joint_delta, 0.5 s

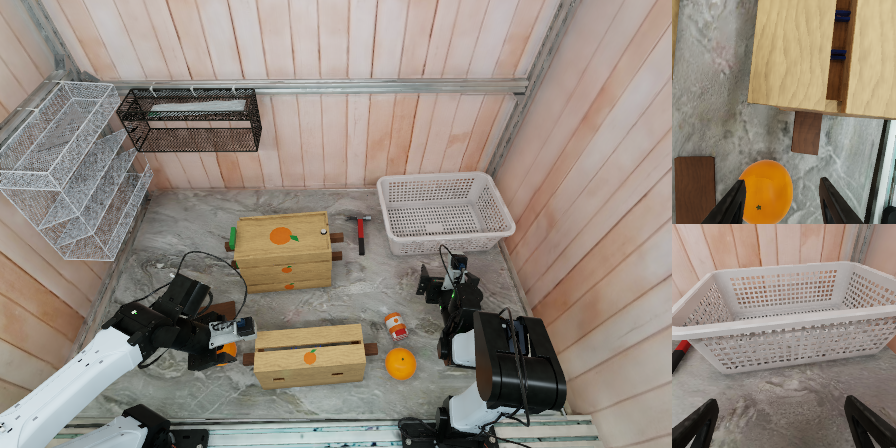R joints -8 89 13 63 -4 1, 366 -346 99, 97 -6 -24, -7 -100 -3, 94. L joints -26 59 44 -54 19 52, 171 161 110, 14 -43 -89, -98 -17 -7, 50. Camera -119 -62 882, 63 -1 -77, -2 -100 0

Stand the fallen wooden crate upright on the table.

L423568527494491481501
